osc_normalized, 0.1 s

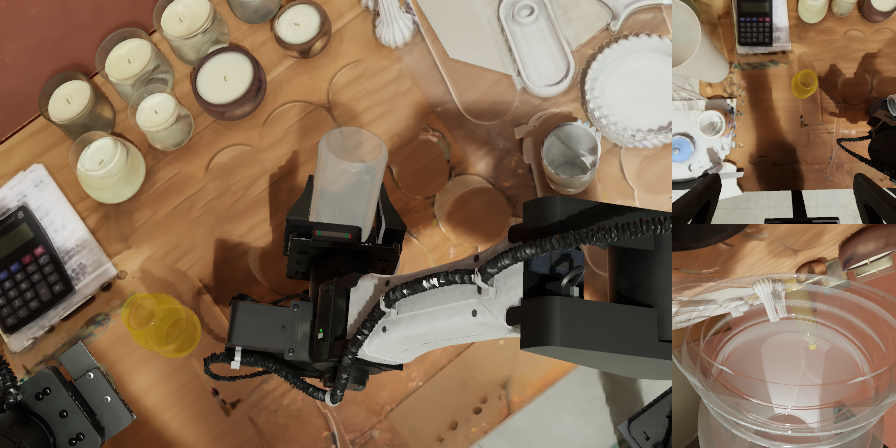R 363 -39 149, 80 -55 -24, 60 74 30, 66. L 284 257 316, 46 -2 -89, -4 -100 0, 93. Camera 6 10 919, 40 -3 -92, -55 -80 -22

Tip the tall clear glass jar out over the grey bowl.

[0.000, 0.000, 0.000, 0.235, -0.156, -0.069, 0.47, 0.000, 0.000, 0.000, 0.000, 0.000, 0.000, -1.00]
